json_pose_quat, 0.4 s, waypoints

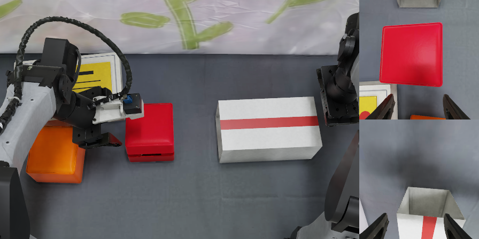R 307 -325 114, 8 -5 -100, -100 -3 -8, 74. L 280 108 108, 2 -52 -85, -100 -1 -2, 65. Camera -61 -6 954, 39 -2 -92, -4 -100 0
{"right": {"position": [0.307, -0.325, 0.114], "rotation": [0.012, -0.717, 0.696, -0.046], "gripper": 0.074}, "left": {"position": [0.280, 0.108, 0.108], "rotation": [0.184, 0.682, -0.680, 0.197], "gripper": 0.065}}

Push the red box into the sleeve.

{"right": {"position": [0.286, -0.331, 0.092], "rotation": [-0.033, -0.708, 0.705, -0.024], "gripper": 0.075}, "left": {"position": [0.275, 0.112, 0.108], "rotation": [0.185, 0.686, -0.680, 0.181]}}
